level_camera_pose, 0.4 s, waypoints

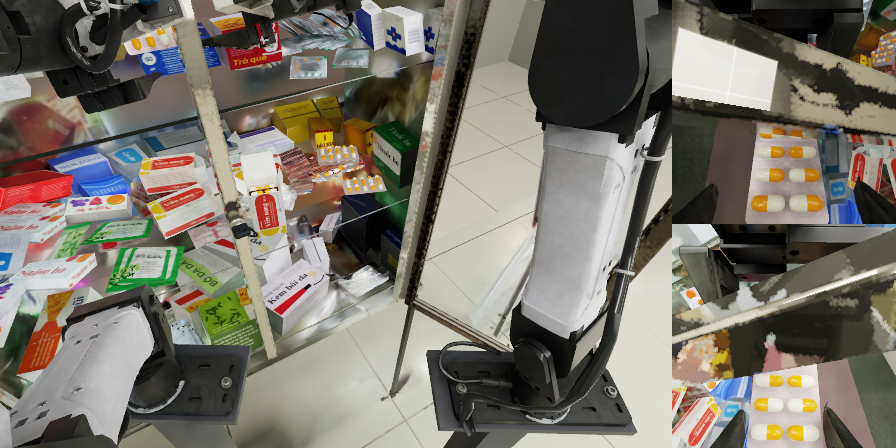R -169 126 465, -95 17 -25, -24 -92 30, 50. L -217 123 420, 23 26 94, 23 92 -31, 92. Camera 482, 0 70 72, 100 0 0
R458531366405517475476408530050 L446531355523526594523592469092

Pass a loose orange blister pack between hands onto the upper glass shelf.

R458531366405517475476408530046 L446531355523525594524592469092
